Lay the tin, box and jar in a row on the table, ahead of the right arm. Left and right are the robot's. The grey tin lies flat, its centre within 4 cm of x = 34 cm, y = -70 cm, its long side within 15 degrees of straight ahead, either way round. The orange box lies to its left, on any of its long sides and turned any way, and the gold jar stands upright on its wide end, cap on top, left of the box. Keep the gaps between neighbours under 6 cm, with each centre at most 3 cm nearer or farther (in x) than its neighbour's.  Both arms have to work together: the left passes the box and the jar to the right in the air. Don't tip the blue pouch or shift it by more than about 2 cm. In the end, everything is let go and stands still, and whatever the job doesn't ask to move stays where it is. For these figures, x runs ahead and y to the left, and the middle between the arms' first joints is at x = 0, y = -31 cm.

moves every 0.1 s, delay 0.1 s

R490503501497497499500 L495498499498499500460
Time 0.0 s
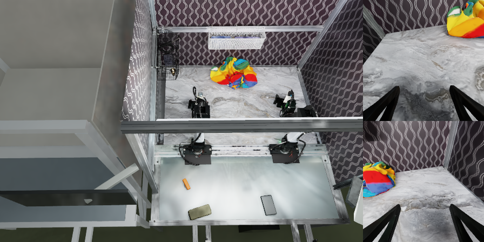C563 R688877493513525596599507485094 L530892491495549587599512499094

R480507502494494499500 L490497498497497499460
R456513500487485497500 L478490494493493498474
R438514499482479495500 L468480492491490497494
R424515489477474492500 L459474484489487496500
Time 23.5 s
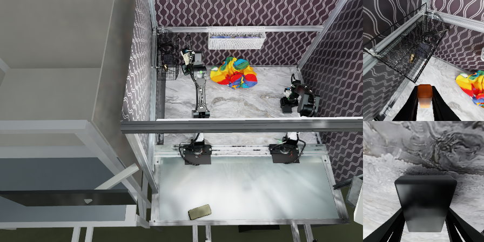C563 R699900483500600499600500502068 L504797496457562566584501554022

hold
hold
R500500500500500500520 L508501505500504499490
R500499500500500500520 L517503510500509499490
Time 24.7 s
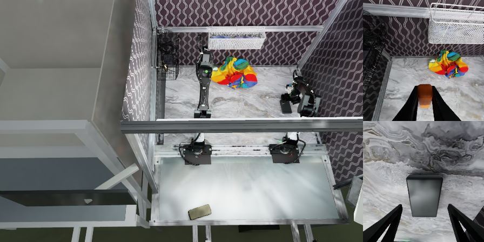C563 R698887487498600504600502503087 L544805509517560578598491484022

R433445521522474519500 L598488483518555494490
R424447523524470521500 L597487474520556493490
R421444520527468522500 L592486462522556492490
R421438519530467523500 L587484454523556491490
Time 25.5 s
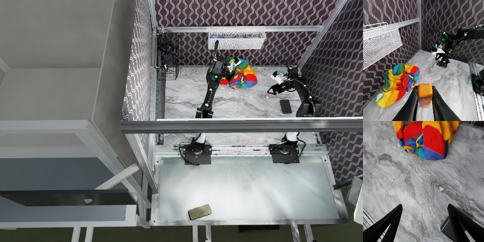C563 R656857496450581531575522562087 L595806489589532533535501406022

R429419484534464523500 L537487438521541487490
R432417476535464523500 L525489448517532489490
R436415467535464523500 L512490465511521492490
R439415460535463524500 L505491476507513495490
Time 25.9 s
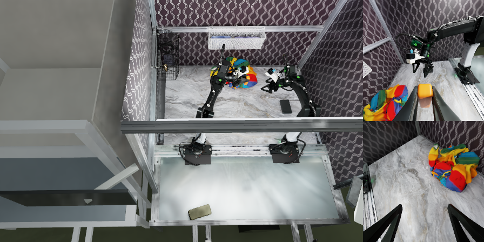C563 R636838490426560530546514588087 L605805476598519507504516401022

R447417454534464523500 L501494484503508497490
R453420451533465523500 L501497486501506498490
R465434456528472519500 L501499488500505499490
R475447463523477516500 L501499488499505499490
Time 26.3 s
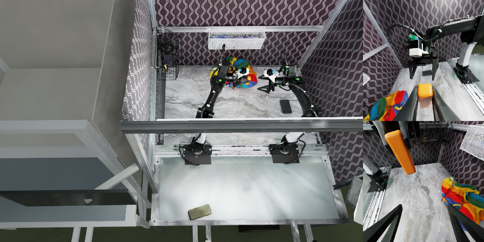C563 R622818478409537516515495599087 L605803474598517504501519402022

R486463475516485511500 L500500490499504499490
R492475484511491508500 L500501493498503500490
R496481489509494506500 L500502497
R496484490507495505500 L501502499
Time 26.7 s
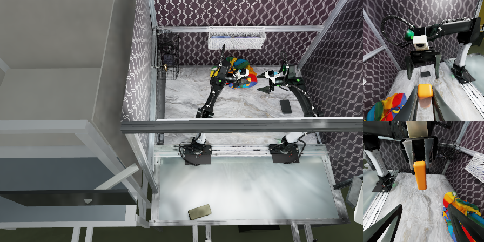C563 R619813475405530511507487599087 L606802472599516500497520402022

R497486490506496504500 L501502500
R497487490506496503500 L500502501
R498489491505497503500 L500502502
R498493494503498502500 L500501502
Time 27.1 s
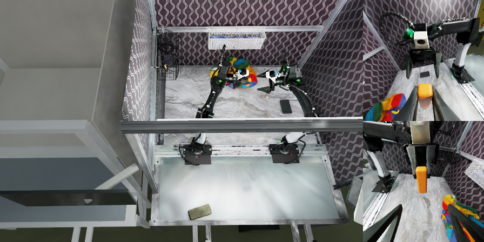C563 R618810473404527509505483598087 L606803471599516500497519402022

R499498498 L500501502
R499503501 L500500502
R500505502 L500500502
R500505502 L500499502
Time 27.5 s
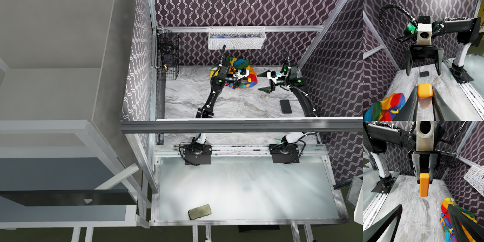C563 R618808472404526509504481598087 L606803471599517500497518402022

R500505502 L500500502
R500504502 L500500502
R500503502 L500501502
R500503502 L500501502
R500503502 L500501502
R500503502
R496503502499500500494
R493503502499500500494 L501501501
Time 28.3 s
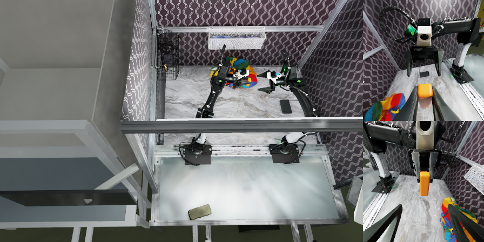C563 R618808472404526508504481598085 L606803471599516500497518402022

R483504502498500501488
R476504503498501501488
R473504505498502501488
R474502509499503501488
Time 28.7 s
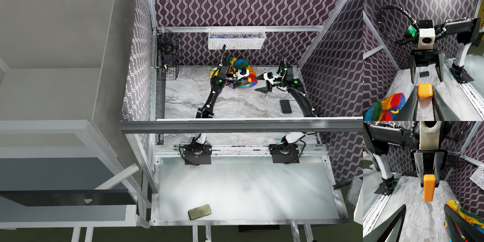C563 R612810470403525504500484599071 L606803472599517500497518402022

R478502512500504501488
R481502512501505501488
R487502511501505500491
R491499510502505500495
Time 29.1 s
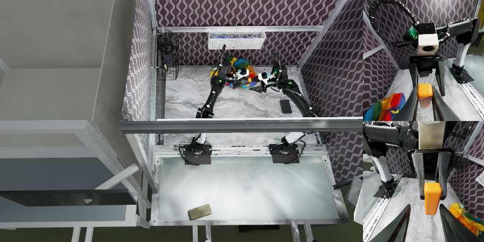C563 R605812470403524503500487599054 L606803472599517500497518402022

R496498510502505500500
R498498509502504500500
R499499508502504500500
R499499507502503500500
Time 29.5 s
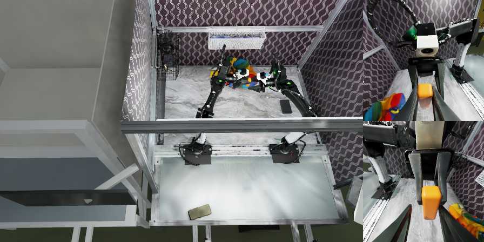C563 R603812471403524505501486599051 L606803472599517500497518402022

R500500506502503500500
R500500506502503500500
R500500505
R500499503
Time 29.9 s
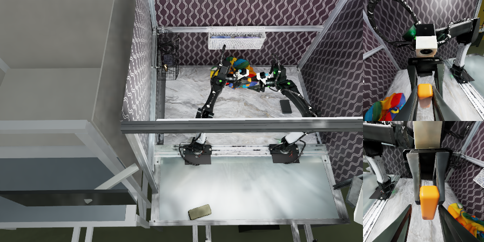C563 R603812472403524507503485599051 L606803472599517500497518402022

R500498502
hold
hold
R500499499500500500495
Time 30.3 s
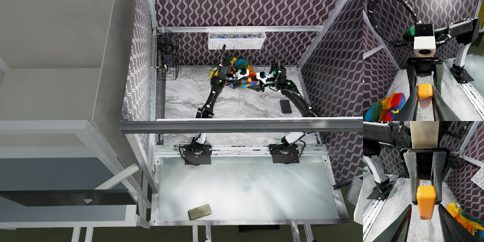C563 R603812473403524508504485599051 L606803472599517500497518402022

R500499499500500500495
R500499499500499500490
R500499499500499500490
R500499499500499500490
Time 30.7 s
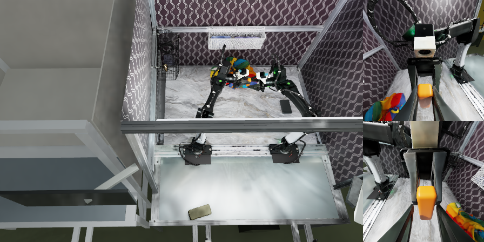C563 R603812473403524508504485599039 L606803472599517500497518402022

R500499499500499500490
R500499499500500500490
R500499499500500500490
R500499499500500500490
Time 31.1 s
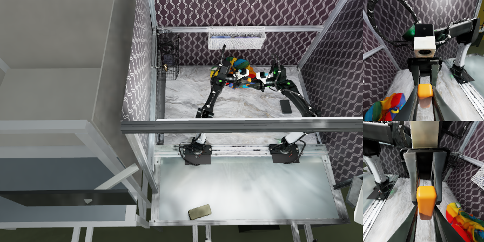C563 R603812473403524508505484599025 L606803472599517500497518402022

R500499499500499500490
R500499498500499500490
R500499498499499500495
R500499498499499500495
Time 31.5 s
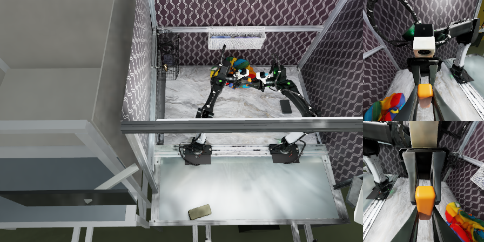C563 R603812473403524509505484599023 L606803472599517500497518402022

R500499498499499500495
R500499498500499500505
hold
hold
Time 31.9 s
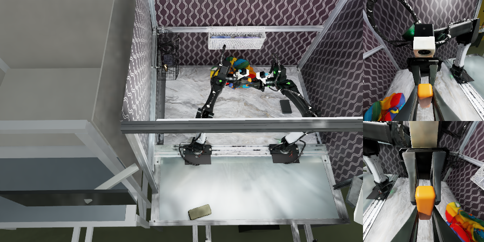C563 R603812473403524509505484599023 L606803472599517500497517402022

hold
L500501500501500500526
L500501501501500500526
L500501500501500500518
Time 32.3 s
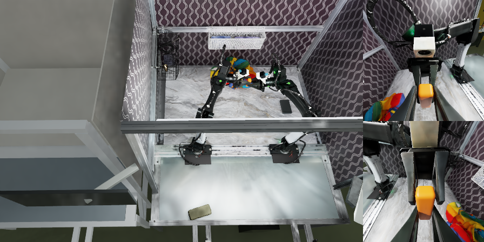C563 R603812472403525507504486599023 L606802472599516500497519402046

R500499502
R500499502 L500502500
R500499502 L500502500
R500499502 L498502500
R500499502 L497502500
R502503506499503499500 L488500500
R504508510497505498500 L480499499
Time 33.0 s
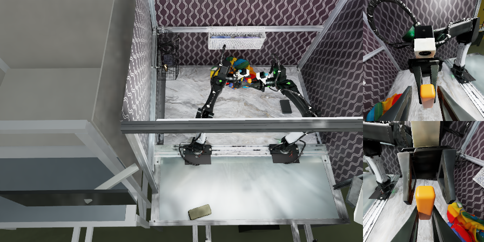C563 R603812472403524507503486599023 L606802472599516500497521402047

R512526524489513493500 L468498507495494502500
R520544537481520488500 L462495512492490504500
R532565547472528482500 L460494524487479507500
R542579551465533479500 L460494533484471510500
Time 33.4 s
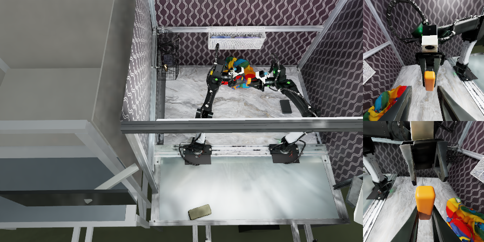C563 R606819480406532515514495599023 L595802479597520511508517402047

R551584544463535477500 L457502541479463511500
R557584536463536476500 L452509547475457511500
R563582526463536475500 L443515548473453510500
R568582518463536474500 L437517547473450509500
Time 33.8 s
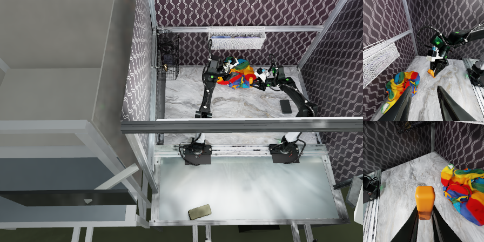C563 R621842493424558528547520586023 L582799492584532543543506410047

R573579507463536473500 L430515539474449507500
R577576499463536472500 L425513533477448506500
R580570488463535471500 L419510524479447504500
R583566480463534470500 L415509517481446504500
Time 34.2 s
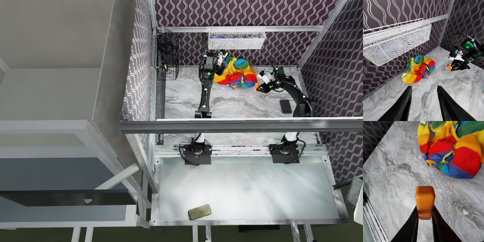C563 R641865496451584525578529556023 L561800504553548569581495441047

R585560468462533469500 L411507508483445503500
R587554460462531468500 L409505500486445503500
R581548454463528469500 L407503490488445502500
R575543451465524471500 L407501483490444503500
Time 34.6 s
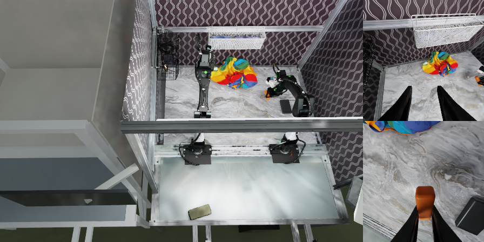C563 R665882490481598505596518521023 L536799507512558580599494489047

R555538457473517477500 L411497475493446503500
R539535464479512483500 L415496469495447504500
R523529470485507488500 L432498470496457504500
R515526476488504492500 L447499473497466503500
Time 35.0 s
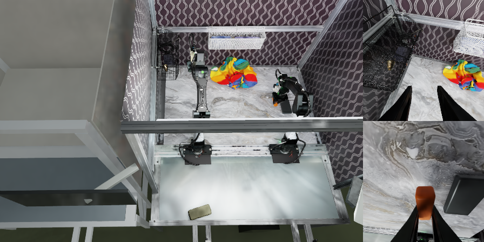C563 R677892484496599489600504505023 L512796501472560575593498537047

R511521482491502494500 L467502482497478502500
R509518484492502496500 L480504488497486501500
R508516484492502496500 L488504492498491501500
R508514482492502496500 L492503493498494500500
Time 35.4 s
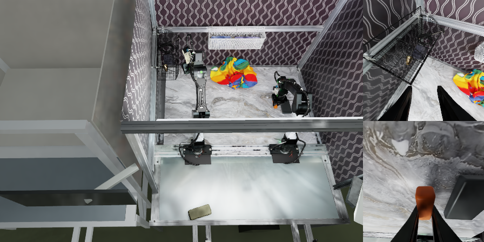C563 R677896484498599489600503504023 L506796498460561569586500551047

R508511482492502496500 L493503494498495500500
R508509481492501496500 L494503494498496500500
R508508482492501496500 L495502496499497501500
R508507481491501496500 L496501498
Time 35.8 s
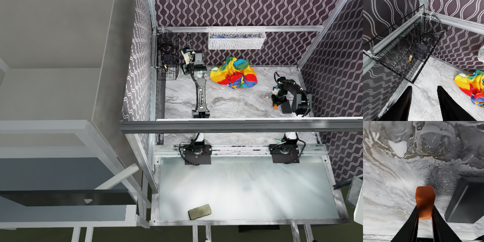C563 R678897484498599490600502504023 L504796497458561567585500553047

R508507481491501497500 L498501499
R506506482492501497500
R505504485493501498500
R504501490496501499500
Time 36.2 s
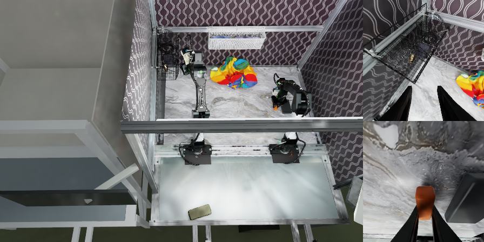C563 R679899480500599484600500503023 L504797497457562565584501554047

R502499496 L500497499
R501499498 L500496499
L501496499
L501495499
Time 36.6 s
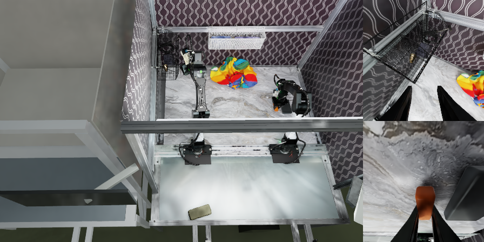C563 R679899479500598482600500503023 L504798496457562565584502554047

L501495499
L501495500
L501495500
L501496500
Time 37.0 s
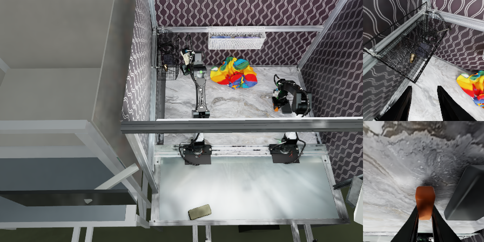C563 R679899479500598482600500503023 L504797496457562566584501554047

L501498501
hold
hold
hold
hold
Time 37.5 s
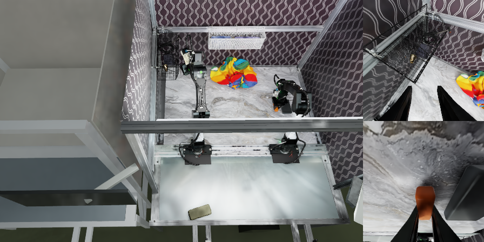C563 R679899479500598482600500503023 L504796496456561566584501554047

hold
L501502501
L501502501
R500499501500500500526 L498503505498502501500
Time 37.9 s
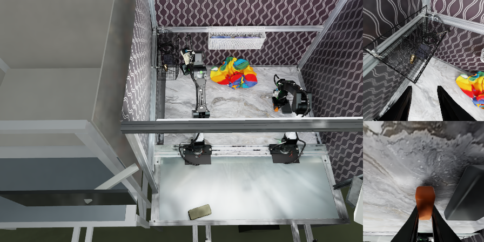C563 R679899479500598482600500503023 L504796496456561566584501554047

R500499501500500500526 L496503508497504504500
R500497501500500500516 L490505517494509509500
R500496501 L485510526491513513500
R500485501 L480513534489518517500
